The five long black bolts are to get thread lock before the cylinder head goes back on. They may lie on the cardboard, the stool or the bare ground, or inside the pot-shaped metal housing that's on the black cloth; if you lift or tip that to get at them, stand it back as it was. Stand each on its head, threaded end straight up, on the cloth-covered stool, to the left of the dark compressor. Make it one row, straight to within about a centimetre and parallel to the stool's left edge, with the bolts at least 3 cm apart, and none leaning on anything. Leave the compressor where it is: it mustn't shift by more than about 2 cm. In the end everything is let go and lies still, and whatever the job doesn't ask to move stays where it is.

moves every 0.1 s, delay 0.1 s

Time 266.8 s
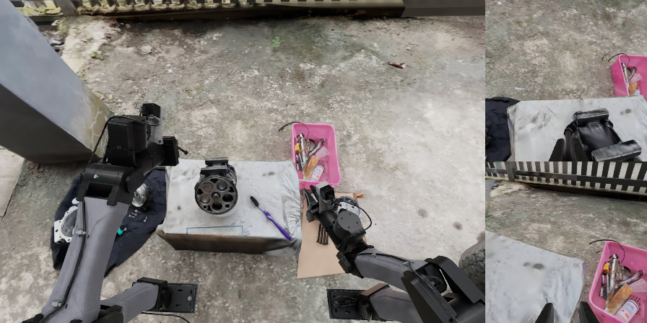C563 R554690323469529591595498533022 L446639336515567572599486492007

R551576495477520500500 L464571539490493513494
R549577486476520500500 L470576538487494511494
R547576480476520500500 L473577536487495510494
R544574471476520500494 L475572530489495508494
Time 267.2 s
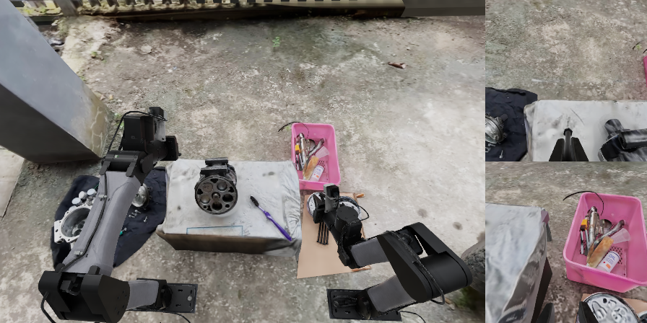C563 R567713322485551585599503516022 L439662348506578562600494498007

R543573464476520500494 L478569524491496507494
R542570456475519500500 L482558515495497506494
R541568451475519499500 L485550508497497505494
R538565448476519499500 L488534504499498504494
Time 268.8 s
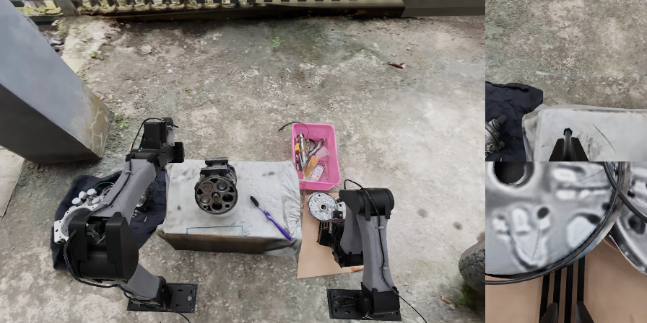C563 R588766301507587549598502482017 L435685355501582558600498500007

R510509477493504497500 L494508498498498503494
R510509477493504497500 L495506499498499502494
R510509477493504497500 L496505499
R510509477493504497500 L497505499
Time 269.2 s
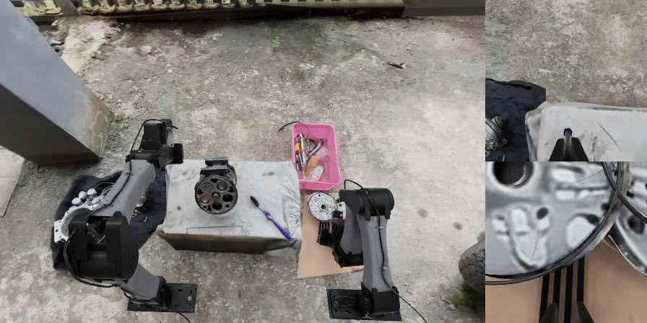C563 R588766301507587549598502482017 L434686355500582557600499501007

R510509477493504497500 L497505499
R508508478494504498500 L497505499
R506505483495503498500 L497505499
R504502488497502499500 L497505499
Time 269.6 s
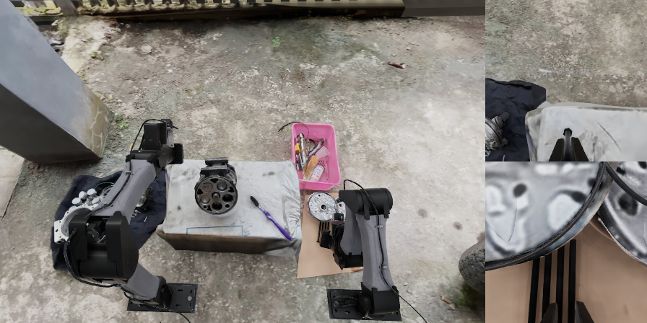C563 R589768298510589545598500479017 L434686355500582557600499501007

R502500491 L497504499
R502500491 L497504499
R502500491 L497502499
R501500491 L498501499
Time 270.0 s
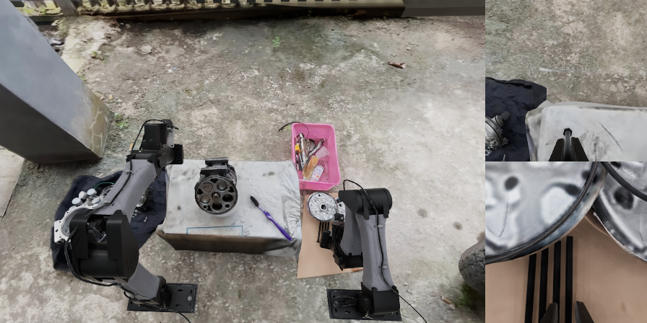C563 R590768297510589545598499479017 L434687355500583556600500501007

R501500491 L498501499
R502500491 L498501499
R501500491 L498501499
R501500491 L498501499
R501500491
R501500491
R501500491
R501500492
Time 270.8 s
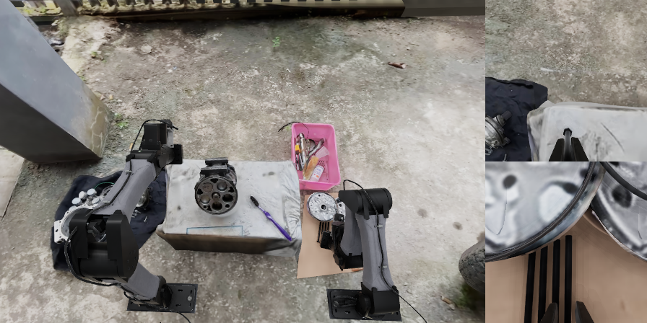C563 R590768296511589544598499478017 L433687355499583556600500501007

R501501495
R500501498
hold
hold
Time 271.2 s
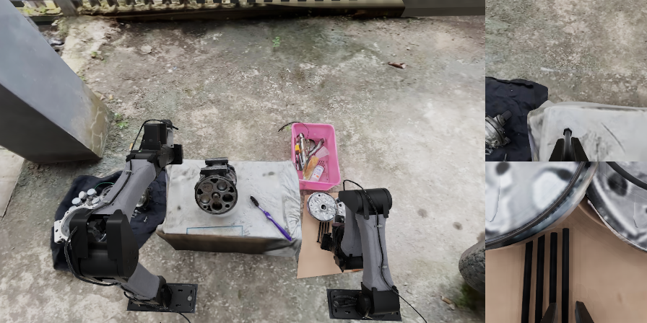C563 R590768295511589544597499478017 L433687355499583556600501501007

hold
L501503498499499500494
L501506497498498499494
L501508495497498499494
L502510494497498498494
L502512494497498498494
L503514494497498498494
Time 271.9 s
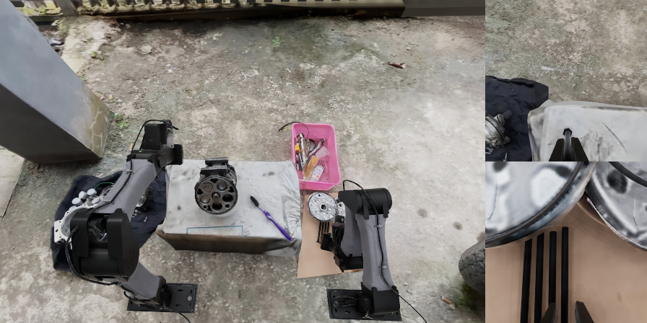C563 R590768295511589543597499478017 L433688354498583555600501501007

L503513495498498498494
L503512496
L503511498
L503508501
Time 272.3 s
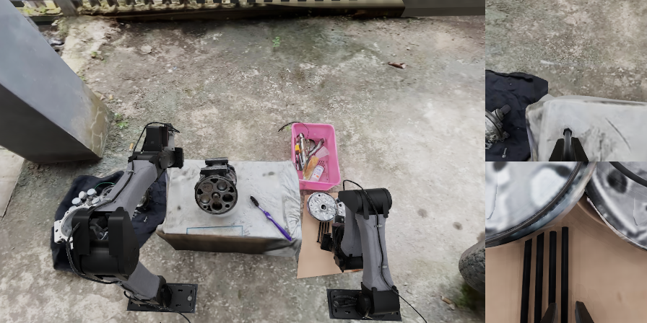C563 R590768295511589543597499478017 L433691353498585553600501502007

L503508502
L503508503502498499494
L503506503502498499494
L503509502
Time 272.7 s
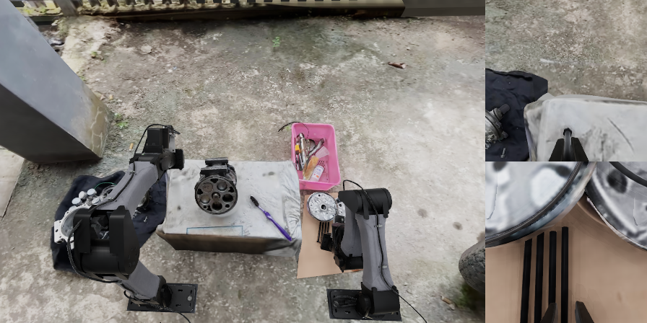C563 R590768295511589543597499478017 L433693353498585553600501502007

L503512501
L503512500
L504515499
L504518498
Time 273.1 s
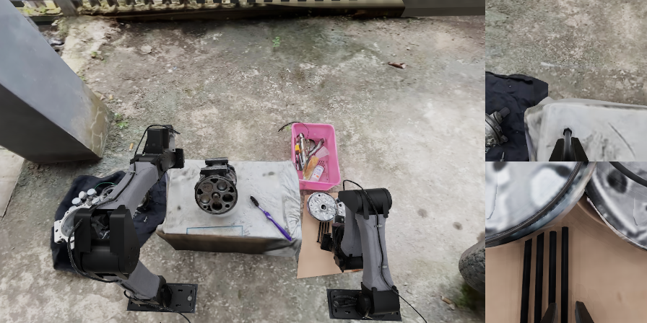C563 R590768295511589543597499478017 L433693354498583555600501502007

L504518497
L500500500500500500494
L500500500
hold
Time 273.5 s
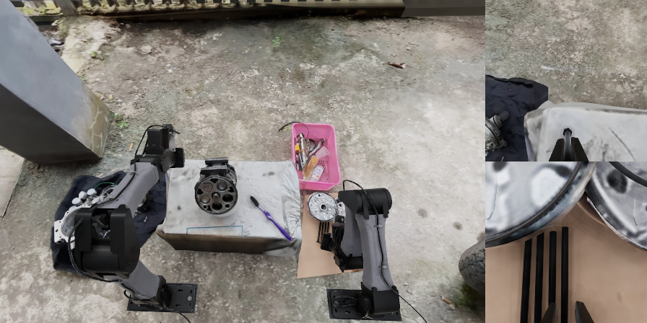C563 R590768295511589543597499478017 L433693355498582557600501503007

hold
R500501503500500500494
R499503506501500500494
R499504507
R499505506
R500503505
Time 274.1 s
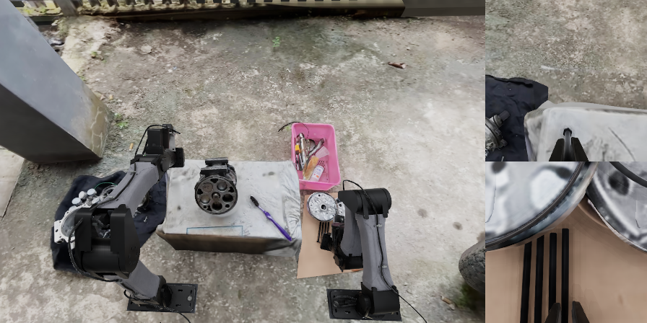C563 R590769296511589544597499478011 L433693355498583556600501503007

R500502504
R500501505
R500501505
R500501505
R499501505
R499501505
R499501505
R500501505
R500501506
R500500506
R499500506
R499500506
R499500506
R499500506
R499500506
R500500506
R500500506
R500500506
R499500506
R499500506
R499500506
R499500506
R499500506
R499500506
R500502505
R500504505
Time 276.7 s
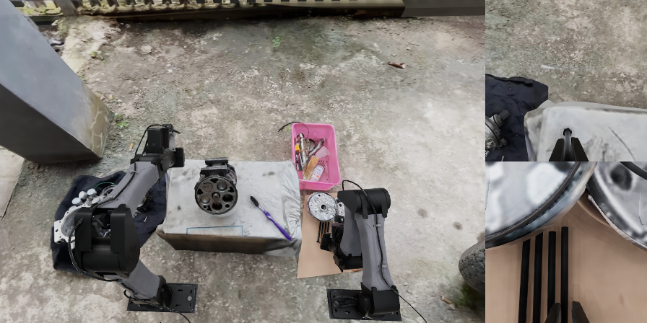C563 R590769295511589543597499478011 L433693355498583556600501503007

R500506503
R500506502500500500500
R499506503
R499505505
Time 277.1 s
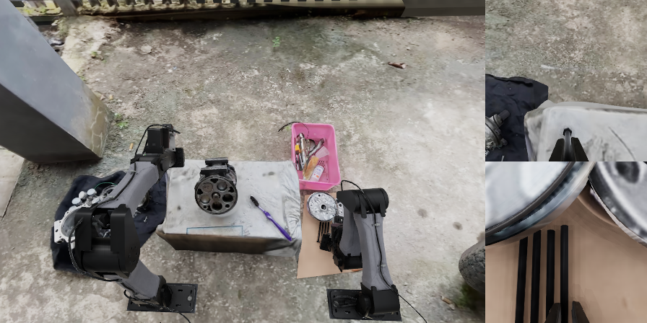C563 R590771296511590543597499478011 L433693355498583556600501503007

R500506503
R500506503499500500500
R500504503
R499503503
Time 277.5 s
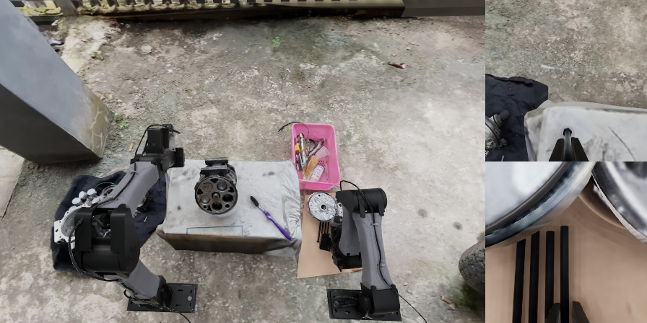C563 R590773296511589543597498477011 L433693355498583556600501503007

R499503501499500500489
R499503501499500500489
R500503500499500500494
R501503500499500500494
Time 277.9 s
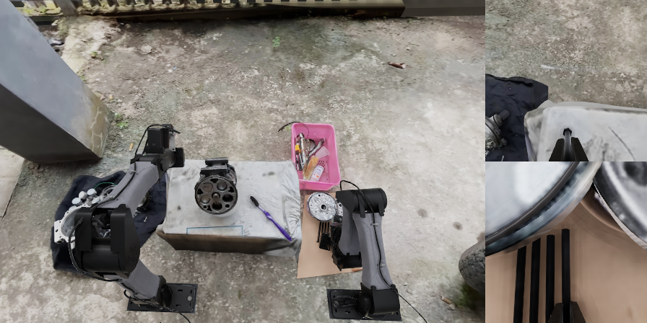C563 R590772296511589543597499477007 L433693355498583556600501503007

R500503500499500500494
R500503500
R499503500
R500503500
R500503500
R500503500
R499503500
R499503500
R500503500
R500503500
R500503500
R499503500
R500503500
R500503500
R500503500
R499502500
R499503500
R500503500
R500503500
R500503500
R500503500
R500503500
R500503500
R499502500
R499503500
R499503500
R500503500
R500503500
R499496498 L500501500500500500514
R498489496500499500494 L501502499
R497477490500498500494 L501502499499500500522
R496466485500497500494 L500499501501500500511
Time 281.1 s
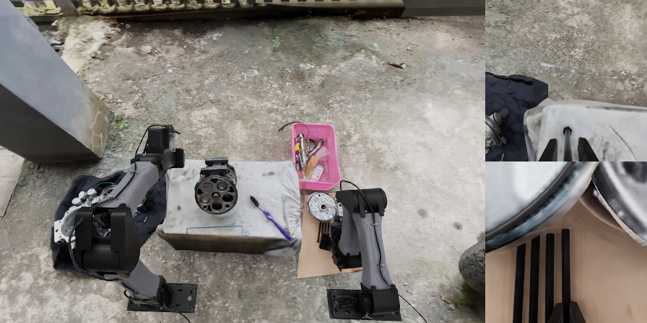C563 R590772295512590542597498477007 L433694354498584554600501503022

R499452497505499501494 L499498502501500500506
R502445511510501501494 L500496504
R510443531517503500494 L500492503
R517445541520505499494 L500487503503500500500
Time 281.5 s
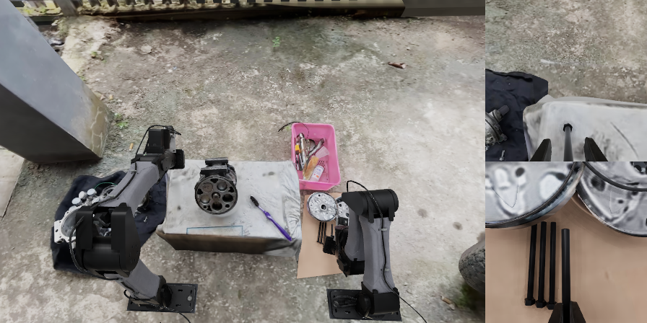C563 R590756294511587548597501477007 L433695353498585552600501503030

R515446547522502497494 L500475500504500500500
R507443550523496495494 L501463498505500500500
R488440547523488494494 L501445493507500500500
R475437544523483493494 L502425491510500500500
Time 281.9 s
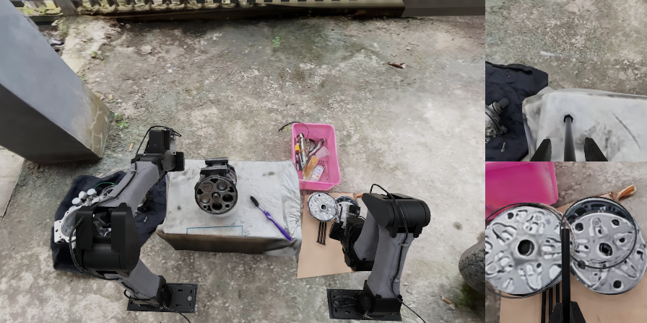C563 R595741308515574565596504473007 L432696350497588548600501503030

R459438535522478493494 L505410487514500499500
R449439528521476493494 L507406482516501498500
R443440520520475494494 L515411474516502497505
R441439516521476495494 L523415469516504495505
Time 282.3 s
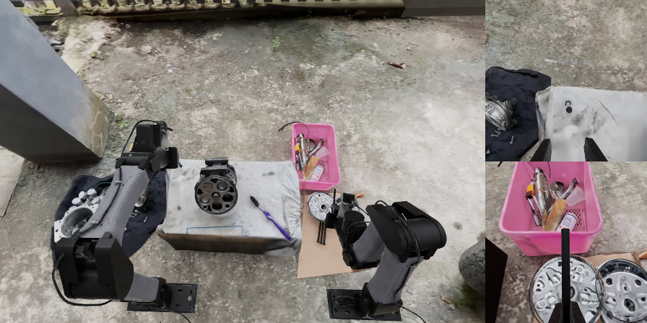C563 R583723319504557582600503493007 L433676345498583555600501503031

R439437511522476496494 L533419467516507494506
R437437508522477497494 L539420467516509492500
R436434505523477498494 L547424466514512491505
R435431504524478500494 L551428465513514490500
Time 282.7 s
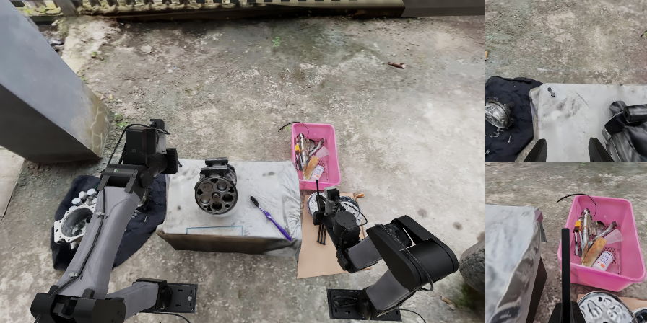C563 R561705322481539590598499521007 L443653334507576565600496494039

R435426503525479501494 L556434464510516489500
R434423501525480503494 L557438463509518489500
R435420498526481504494 L559441463507519489500
R436419495525482505494 L560442462506520489500
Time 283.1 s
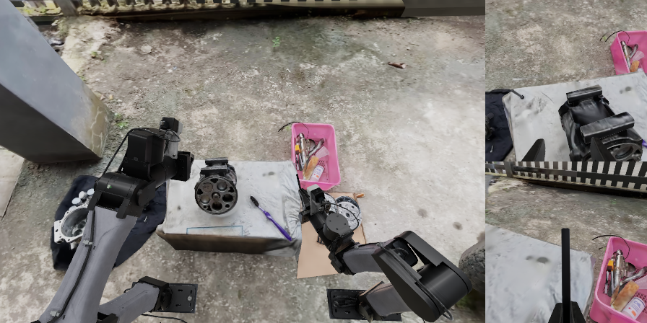C563 R543689322464522591592495538007 L459640325522572566597490478040

R438417492525483506494 L560443462505520489500
R440413489525484507494 L560446463504520489500
R442410487525486508494 L557458469501519491500
R444409485525487509494 L555469474498518492500
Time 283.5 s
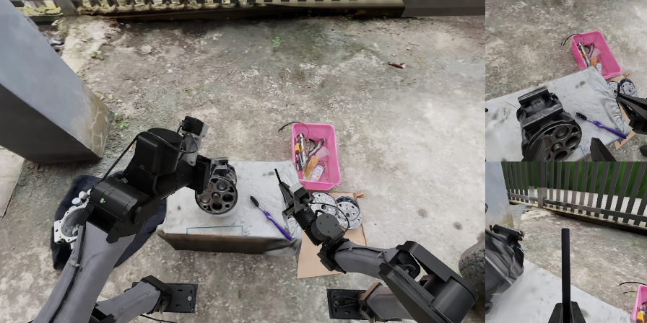C563 R523669320448502585585491552007 L478625314542567561589484457040

R451412484524488509494 L543482483497513495500
R458414483522490510494 L534489489497510496500
R470430486518493508494 L520492495499505496500
R479442487515494507494 L513491498500503496500
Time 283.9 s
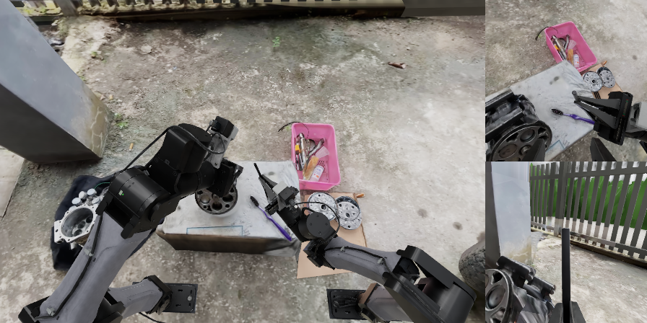C563 R506647316439481577579487560007 L492624310550571549582480446040

R489459490511497504494 L507487498502502495500
R494467492509498503494 L506484497504502495500
R496471492508498503494 L506483497504502494500
R497471493507498503494 L505482497505502494500
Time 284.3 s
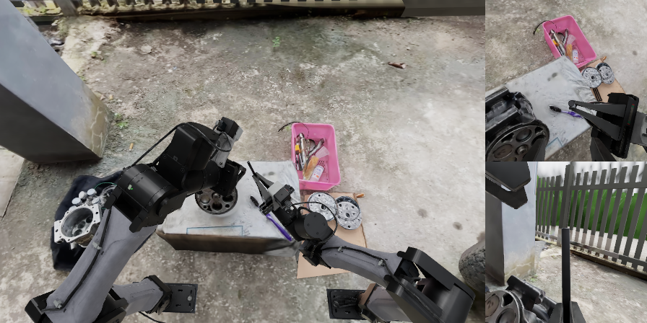C563 R504644315438479575578485560007 L493625310550572548582480446040

R497471494507498504494 L505482497505502494500
R497471494507498504494 L505482497505502494500
R497471494507498504494 L505482497505502494500
R497471494507498504494 L505482497505502494500
R497470494507498504494 L505483498505502495500
R498474494507498503494 L503483499505501495500
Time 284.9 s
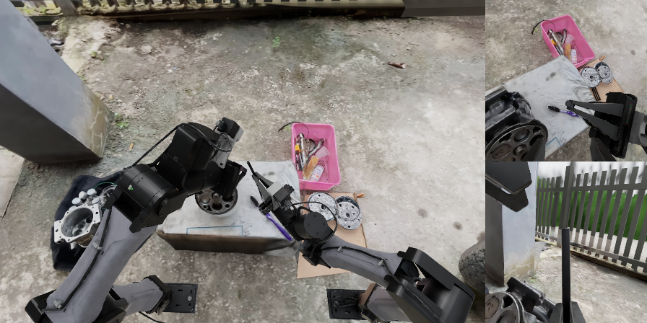C563 R504643315438477575578485560007 L493625310551572547581479446040

R499480494505498502494 L502483500505500495500
R500485494504498502494 L501484500505500496500
R500486495504498502494 L501484500505500496500
R500486495504498502494 L501484500505500496500
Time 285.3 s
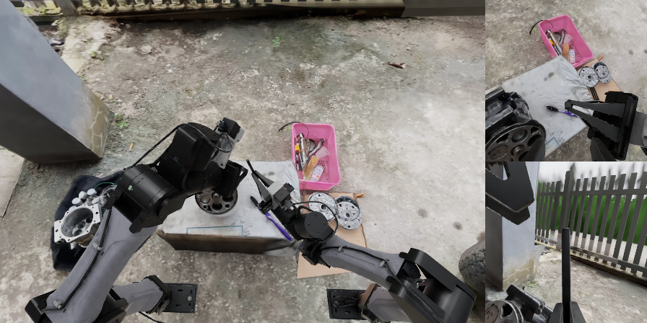C563 R504641315438475575579484560007 L494625310551572547581478445040

R500486495504498502494 L501485501505500496500
R500486495504498502494 L501485501505500496500
R500486495504498502494 L501485500505500496500
R500486495503498502494 L501485500505500496500
R500488496503499502494 L501485500505500496500
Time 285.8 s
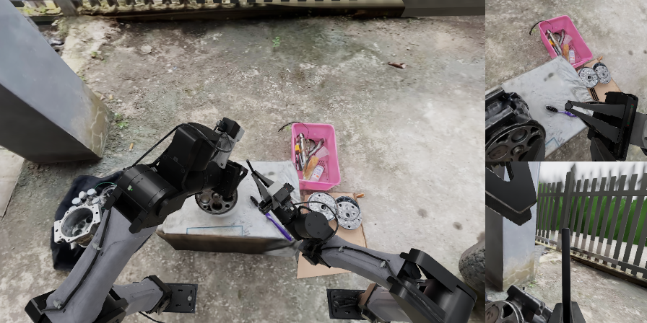C563 R504640315438475574578484560007 L494624309551572547581478445040

R500492497 L501485501505500496500
R499496498 L501485501505500496500
R499497498 L501486501505500497500
R499497498 L501488501504500497500
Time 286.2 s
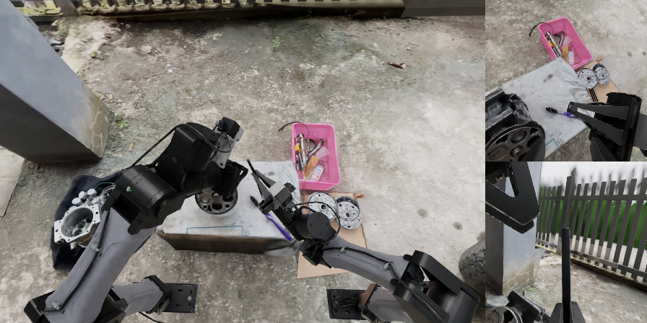C563 R504638314438473573578483560007 L494624309552571547581478445040

R499498499 L500489501504500498500
R499497499 L500490501504500498500
R500497499 L500490501504500498500
R500498499 L500491501504500498500
R500498499 L500490501504500498500
R500498499 L500491501504500498500
R500498499 L500491501503500498500
R500498499 L500491501503500498500
L507500504500500499500
R500499500 L513508508497501501500
L516511511497501501500
